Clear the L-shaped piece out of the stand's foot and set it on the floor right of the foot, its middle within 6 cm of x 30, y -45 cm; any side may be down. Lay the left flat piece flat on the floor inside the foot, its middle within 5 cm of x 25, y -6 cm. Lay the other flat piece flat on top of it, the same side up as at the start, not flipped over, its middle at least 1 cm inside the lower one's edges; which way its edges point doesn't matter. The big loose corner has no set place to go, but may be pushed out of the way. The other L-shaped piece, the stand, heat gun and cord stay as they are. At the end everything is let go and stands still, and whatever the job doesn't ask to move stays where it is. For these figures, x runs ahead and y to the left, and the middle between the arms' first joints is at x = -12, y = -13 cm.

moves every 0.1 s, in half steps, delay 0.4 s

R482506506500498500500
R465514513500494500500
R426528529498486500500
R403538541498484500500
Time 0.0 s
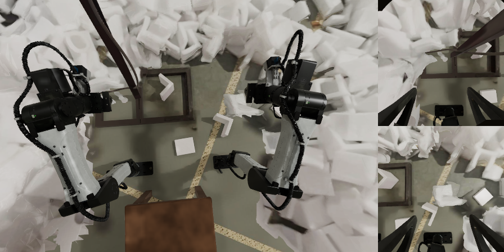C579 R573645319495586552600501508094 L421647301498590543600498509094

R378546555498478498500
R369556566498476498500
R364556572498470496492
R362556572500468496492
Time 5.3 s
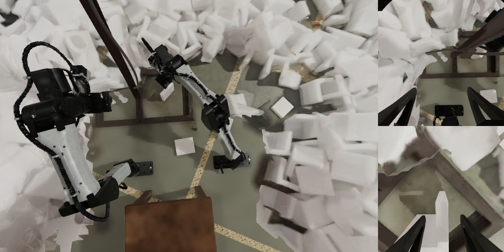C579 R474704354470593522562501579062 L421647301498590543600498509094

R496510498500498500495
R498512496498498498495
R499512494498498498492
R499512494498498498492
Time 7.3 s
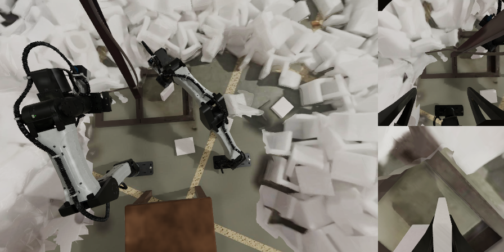C579 R471709356469592524561500579019 L421647301498590543600498509094

R502496496500500498495
R502494496500500498506
R502494496
R502494496
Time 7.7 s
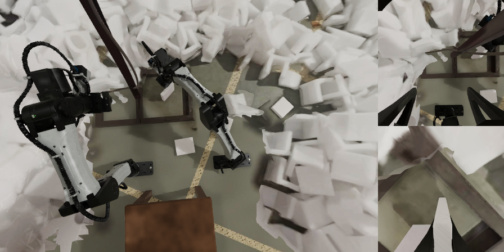C579 R471709356469592524561500579016 L421647301498590543600498509094

R502496496
R502494496
R502496496
R502476496
R502456496
R518422498
R538400499
R590410498496504496500
R632420497494508495500
R679436504494520495500
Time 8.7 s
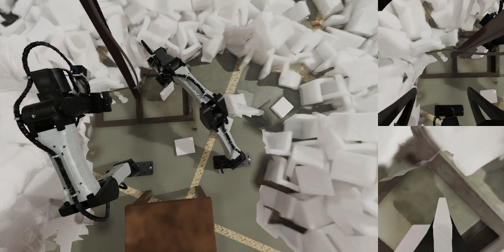C579 R471705356468591525561500579016 L421647301498590543600498509094

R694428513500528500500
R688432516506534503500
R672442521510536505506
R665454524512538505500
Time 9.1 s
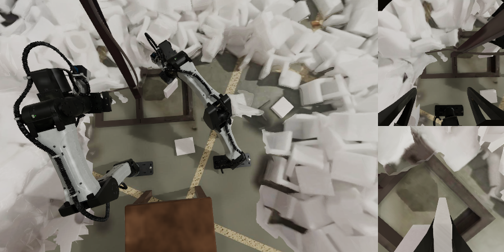C579 R481698356470593523563501578017 L421647301498590543600498509094

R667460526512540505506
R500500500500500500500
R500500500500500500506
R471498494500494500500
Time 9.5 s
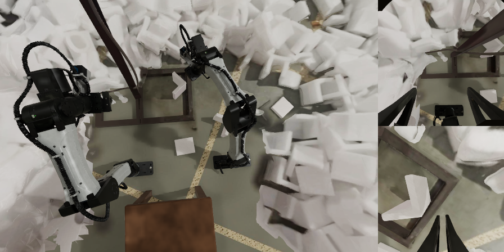C579 R513694359477594525577502564010 L421647301498590543600498509094

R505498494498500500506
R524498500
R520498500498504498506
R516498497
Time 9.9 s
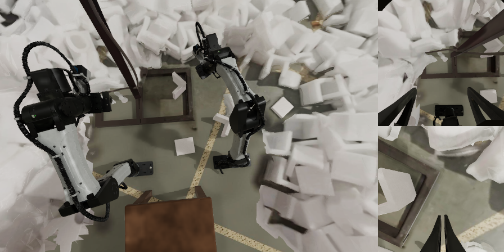C579 R521694361479594527581502558006 L421647301498590543600498509094

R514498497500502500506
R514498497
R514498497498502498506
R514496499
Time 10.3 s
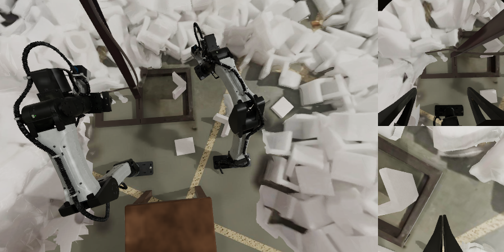C579 R521694361479594527581502559001 L421647301498590543600498509094

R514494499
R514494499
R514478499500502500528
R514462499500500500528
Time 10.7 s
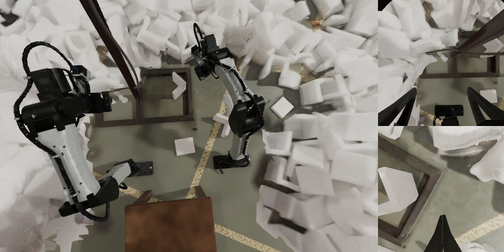C579 R521695360479594526581502559000 L421647301498590543600498509094

R504444498502496500540
R494432495502492500532
R459444486500486500523
R429464474498482500508
R401490465496476498500
R392504461494476499500
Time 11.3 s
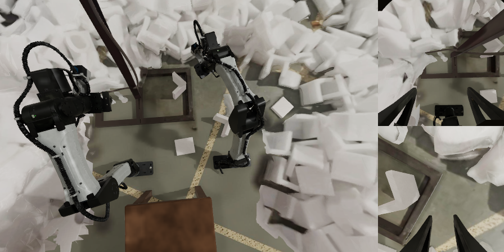C579 R521690362478593529581501559046 L421647301498590543600498509094

R411514470496482498500
R430518478498488500500
R461528487
R476534498
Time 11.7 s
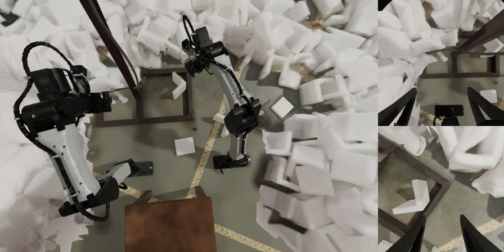C579 R508684360474592529574500567061 L421647301498590543600498509094

R490536503
R498536504
R498520504
R499506506
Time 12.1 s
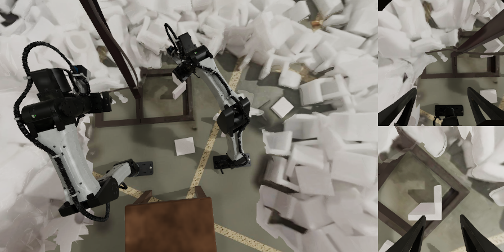C579 R496688356472592526567500574061 L421647301498590543600498509094

R498502504
hold
hold
R502504500
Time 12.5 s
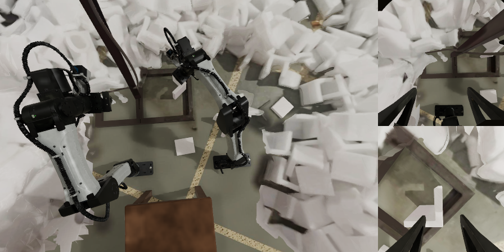C579 R495692356472593525567500574061 L421647301498590543600498509094

R504504498
R504502498
hold
hold
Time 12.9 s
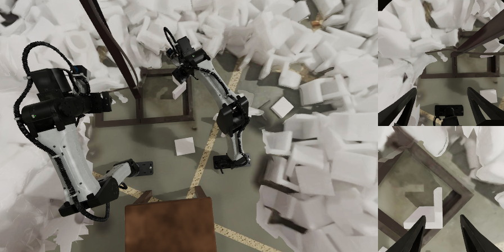C579 R495692356471592526567500574061 L421647301498590543600498509094

hold
R492514501500500500500
R480528500
R474548504
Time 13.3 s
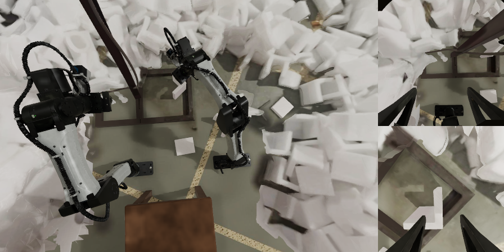C579 R495693356471592526568500574061 L421647301498590543600498509094

R475570508
R483576514
R489568517
R492544519
R493528517
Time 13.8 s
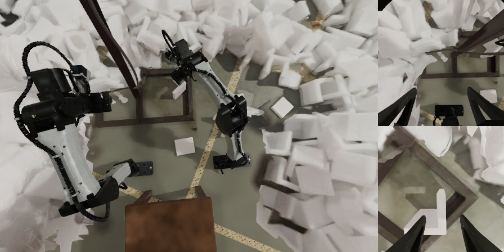C579 R492696356471592526567501574061 L421647301498590543600498509094

R495516512
R499514508
R500514504502500500495
R502514502500500498495
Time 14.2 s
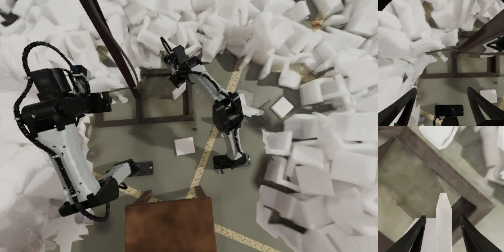C579 R490706357471593524567501574061 L421647301498590543600498509094

R502512500500500498492
R500506504500500498492
R500506502500500498492
R500506502500500498492
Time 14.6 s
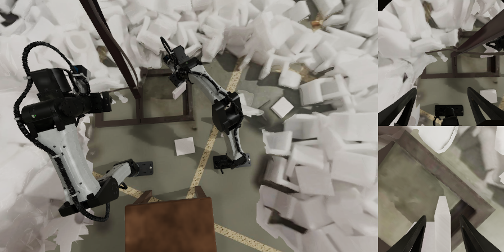C579 R489707358470592526567501574059 L421647301498590543600498509094

R502506502500500498492
R500506502500500498492
R500506504500500498492
R502506502500500498492
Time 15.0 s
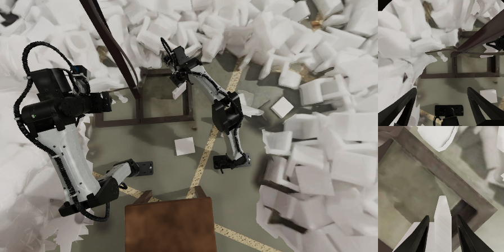C579 R490707358470592526567501574047 L421647301498590543600498509094

R502506504500500498492
R500504502500500498492
R500504502500500498492
R502504504500500498492
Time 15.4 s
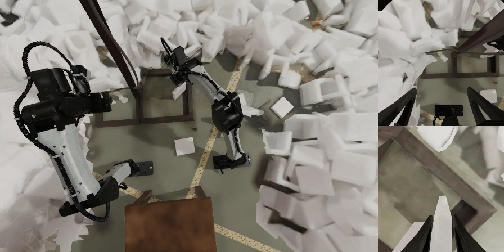C579 R489707358470592526567501574035 L421647301498590543600498509094

R502504504500500498492
R500504502500500498492
R502506504500500498492
R502506504500500498492
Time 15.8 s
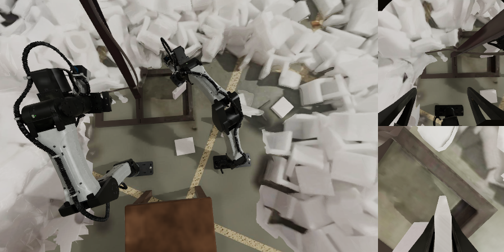C579 R489707358470592526567501574023 L421647301498590543600498509094

R502504502500500498493
R502504504500500498495
R500504504500500498495
R500504502500500498506
